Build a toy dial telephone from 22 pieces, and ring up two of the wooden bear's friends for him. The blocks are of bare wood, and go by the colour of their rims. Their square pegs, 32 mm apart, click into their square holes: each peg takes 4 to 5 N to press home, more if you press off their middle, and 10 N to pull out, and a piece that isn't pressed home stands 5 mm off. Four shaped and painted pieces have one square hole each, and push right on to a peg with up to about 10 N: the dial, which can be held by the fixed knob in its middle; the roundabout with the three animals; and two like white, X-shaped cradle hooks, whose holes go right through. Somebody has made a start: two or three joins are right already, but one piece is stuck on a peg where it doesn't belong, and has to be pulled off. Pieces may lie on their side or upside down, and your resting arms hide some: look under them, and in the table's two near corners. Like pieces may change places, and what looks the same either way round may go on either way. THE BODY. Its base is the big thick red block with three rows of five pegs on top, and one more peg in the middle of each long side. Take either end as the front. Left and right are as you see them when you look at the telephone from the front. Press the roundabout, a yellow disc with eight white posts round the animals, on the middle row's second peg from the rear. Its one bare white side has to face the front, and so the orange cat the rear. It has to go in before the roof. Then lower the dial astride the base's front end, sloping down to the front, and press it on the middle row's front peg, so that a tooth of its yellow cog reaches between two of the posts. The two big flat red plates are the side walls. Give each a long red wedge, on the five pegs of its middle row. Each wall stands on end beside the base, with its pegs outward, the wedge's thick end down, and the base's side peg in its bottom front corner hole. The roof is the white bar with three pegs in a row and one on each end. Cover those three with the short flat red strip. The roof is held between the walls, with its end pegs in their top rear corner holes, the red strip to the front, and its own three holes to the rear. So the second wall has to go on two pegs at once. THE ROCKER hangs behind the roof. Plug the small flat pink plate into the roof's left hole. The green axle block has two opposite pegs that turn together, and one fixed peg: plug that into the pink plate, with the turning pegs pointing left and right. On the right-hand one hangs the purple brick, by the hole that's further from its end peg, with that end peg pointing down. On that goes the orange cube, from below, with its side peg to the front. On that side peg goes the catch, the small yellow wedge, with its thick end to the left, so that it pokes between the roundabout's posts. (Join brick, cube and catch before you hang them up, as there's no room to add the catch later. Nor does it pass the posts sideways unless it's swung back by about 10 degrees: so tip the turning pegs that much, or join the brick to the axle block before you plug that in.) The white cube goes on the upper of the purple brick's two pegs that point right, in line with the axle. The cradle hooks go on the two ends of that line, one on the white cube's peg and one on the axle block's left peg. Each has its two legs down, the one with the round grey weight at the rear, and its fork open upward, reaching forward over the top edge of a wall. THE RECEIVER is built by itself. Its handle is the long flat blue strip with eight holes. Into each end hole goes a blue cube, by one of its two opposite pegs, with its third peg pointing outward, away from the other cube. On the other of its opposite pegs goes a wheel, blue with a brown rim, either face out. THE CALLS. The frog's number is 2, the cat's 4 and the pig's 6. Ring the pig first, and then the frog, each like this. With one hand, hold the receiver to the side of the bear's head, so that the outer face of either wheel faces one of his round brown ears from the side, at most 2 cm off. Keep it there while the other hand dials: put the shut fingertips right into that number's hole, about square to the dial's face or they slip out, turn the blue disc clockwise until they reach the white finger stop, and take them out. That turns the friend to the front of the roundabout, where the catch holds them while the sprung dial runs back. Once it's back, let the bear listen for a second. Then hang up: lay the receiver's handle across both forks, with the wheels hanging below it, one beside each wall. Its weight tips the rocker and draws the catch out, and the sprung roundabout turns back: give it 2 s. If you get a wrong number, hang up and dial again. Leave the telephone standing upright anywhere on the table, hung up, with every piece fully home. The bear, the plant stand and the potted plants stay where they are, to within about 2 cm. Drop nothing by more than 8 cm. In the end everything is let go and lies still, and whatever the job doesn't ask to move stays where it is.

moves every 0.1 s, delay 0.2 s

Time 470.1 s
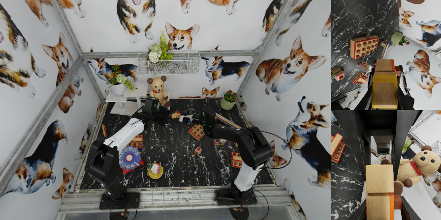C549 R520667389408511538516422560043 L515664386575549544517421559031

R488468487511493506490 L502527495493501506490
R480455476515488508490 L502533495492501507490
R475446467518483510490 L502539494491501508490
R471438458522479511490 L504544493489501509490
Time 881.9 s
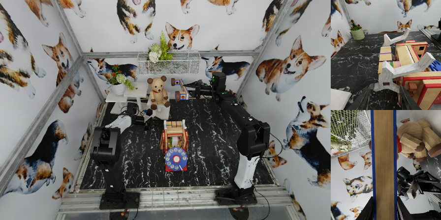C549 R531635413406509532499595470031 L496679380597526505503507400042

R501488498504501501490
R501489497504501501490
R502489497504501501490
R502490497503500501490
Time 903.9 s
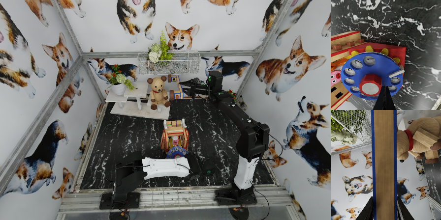C549 R525630411407507536499597476031 L529701324496587549505549413000

R540491475 L478473520495488495500
R539482456503497500490 L467477532493484494500
R534479436504495500490 L459483537492482493500
R530479427506494500490 L460488532491483493500
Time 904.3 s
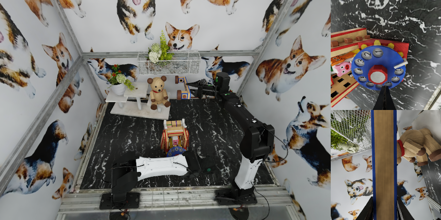C549 R535634413408509539498596473031 L527694324497587549509549413000

R519488439511495494490 L467496521491487494500
R509497455515495489490 L472501514491490496500
R498505475518495485490 L480505507492494497500
R494513487518496482490 L485506503493496498500
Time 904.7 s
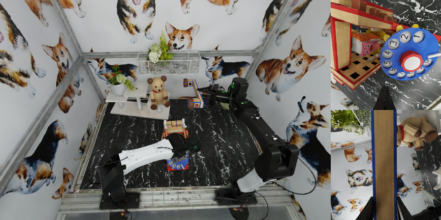C549 R547627394408507539499598479031 L515686338496589545532543416000

R490515494518496481490 L492507500494499499500
R488508496520496480490 L496507498495500500500
R487502499522494479490 L498508497496501501500
R487505502522494478490 L499508497496501501500
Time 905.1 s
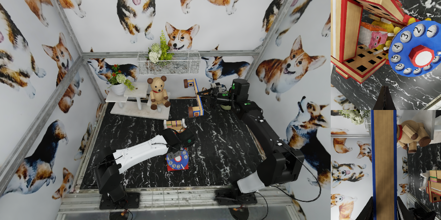C549 R546627388409515538516599500031 L510685341496591541540539417000

R487512504520493478490 L499508498497501501500
R487517503518492477490 L499508498497501501500
R487517502518491477490 L499508498497501501500
R488515501518491477490 L499508498497501501500
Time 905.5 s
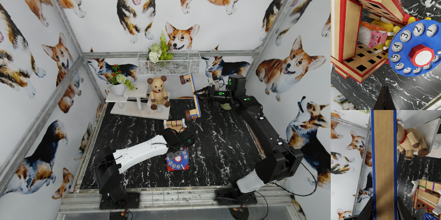C549 R542624388410523538534591525031 L509685341496591540540539417000

R488514498518489477490 L499508498497501501500
R488515498517488477490 L500507498497501500500
R488516497517487478490 L501505499
R489519496516487478490 L501503500
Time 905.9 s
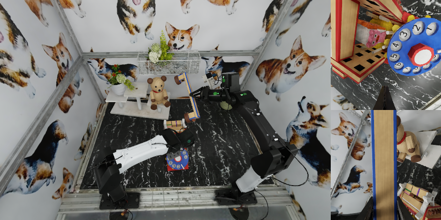C549 R538625389413534536548577543031 L509685340495592540540538417000

R489520494515486478490 L501502501
R489518494515485478490 L501502502
R490518493514484478490 L501501502
R491519491514483478490 L501501502
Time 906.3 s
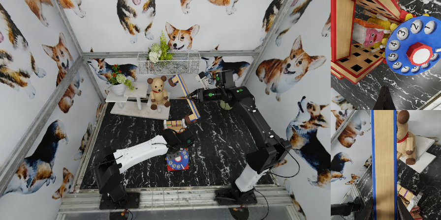C549 R533627388418546534556553564031 L509686340495592538539537416000

R492522490513482477490 L501501502
R492523488512481477490 L501501502
R492524488511481478490 L501501502
R493526487509480478490 L502501501
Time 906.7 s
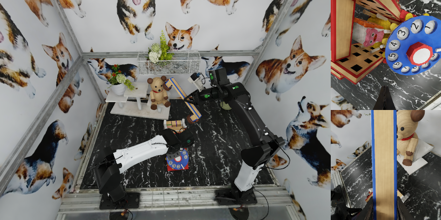C549 R529630387423556531553529579031 L509686340495592538539536416000

R494527486508479478490 L502501500
R495527485508479479490
R495530483507478479490
R496530482506477479490
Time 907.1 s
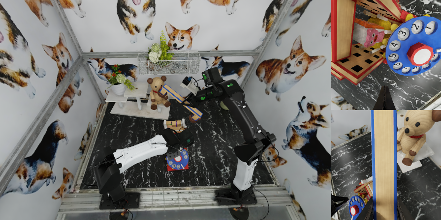C549 R526633384430567526541507591031 L509686340496592538540536416000

R495531484505476479490
R495533484504476479490
R495540483501476478490
R495544481499476478490
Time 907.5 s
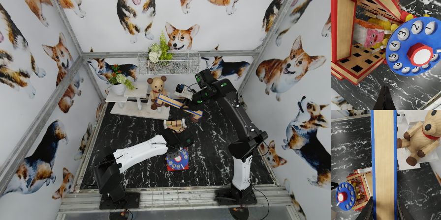C549 R523638381438575522524492597031 L509686340496592538540536416000

R492556485493479479490
R489568488487483481490
R488570492483489483490
R489569492482494485490
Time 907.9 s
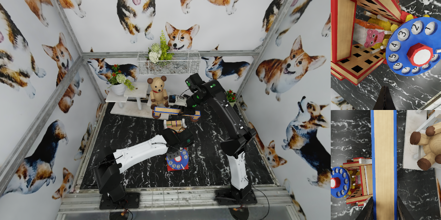C549 R519651379450586512498485599031 L509686340496592538540536416000

R493555490484497489490
R496544487485498491490
R498532487487499493490
R499530489488499494490
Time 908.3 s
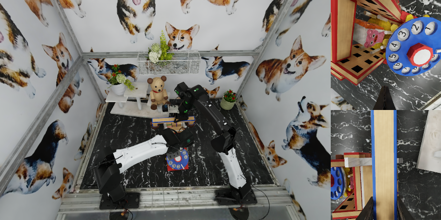C549 R514669380461592499491498600031 L509686340496592538540536416000

R501528487488499493490
R501528487488499493490
R502528487488499493490
R502528487488499494490
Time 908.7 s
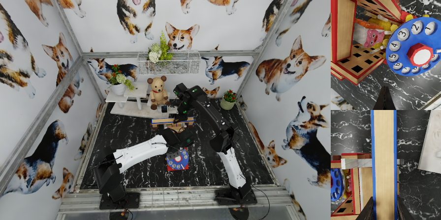C549 R514671381462592498491498600031 L509686340496592538540536416000

R502527486488499494490
R502527486488499493490
R502527486488499493490
R502527486488499493490
R502527486488499493490
R502527486488499493490
R502527486488500494490
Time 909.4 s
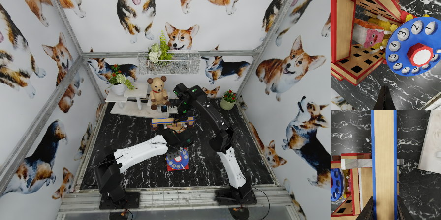C549 R514671381462592498491498600031 L509686340496592538540536416000

R502527486488500494490
R507502482492499496490
R513478476497498500490
R513479476497499500490
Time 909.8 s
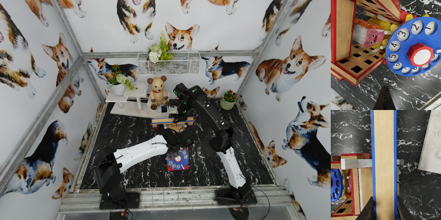C549 R513671381461592498491499600031 L509686340496593538540536416000

R512480478497499500490
R509484483
R506487486
R506489486
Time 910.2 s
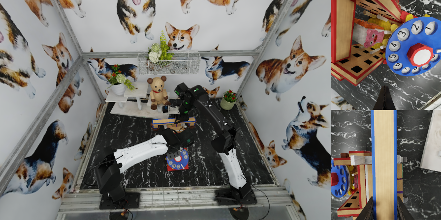C549 R515669378462592497490499600031 L509686340496593538540536416000

R506489486
R506488487
R506488487
R506488487
R505488487
R505488487
R505488487
R505488487
R505488487
R505488487
R505488488
R504488490
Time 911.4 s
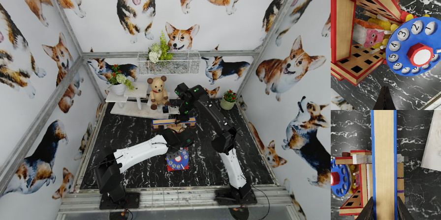C549 R516669378463593496490500600031 L509686340496593538540536416000

R504488490
R504488490
R503488490
R503488490
R503488490
R503488490
R503488491
R503488491
R503488491
R502489492
